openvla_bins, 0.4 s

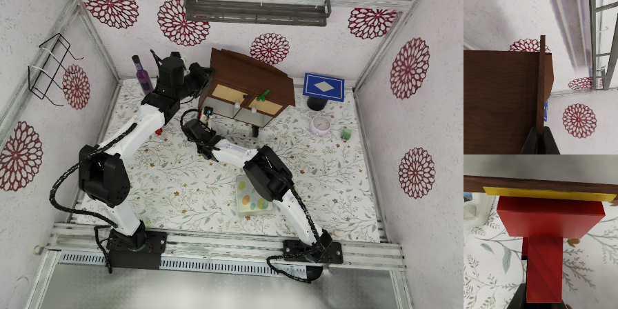R -134 -110 1059, -21 -44 87, 93 19 32, 20. L -68 -275 844, 59 -55 58, 42 -40 -81, 6. Camera 935, 1 -46 -89

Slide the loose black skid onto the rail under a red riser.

128 122 131 127 128 127 42 128 128 129 127 128 126 0
